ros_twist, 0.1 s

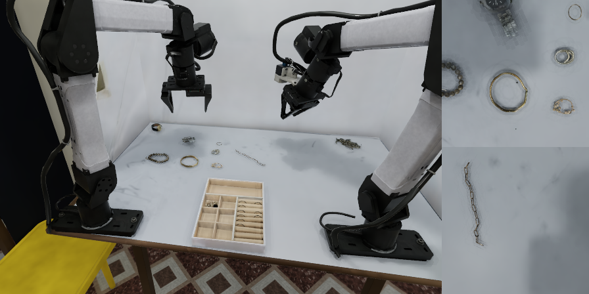R 296 -147 178, 39 29 -87, 60 -80 0, 40. L 293 145 184, 26 1 -96, 13 -99 3, 91. Camera -425 -21 467, 87 9 -49, 10 -100 0

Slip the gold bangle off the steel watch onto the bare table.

right_twist: {linear: {x: 0.000, y: 0.000, z: 0.000}, angular: {x: 0.00, y: 0.00, z: 0.00}}
right_gripper: {position: 0.040}
left_twist: {linear: {x: -0.003, y: 0.009, z: 0.122}, angular: {x: 0.09, y: -0.23, z: -0.20}}
left_gripper: {position: 0.092}
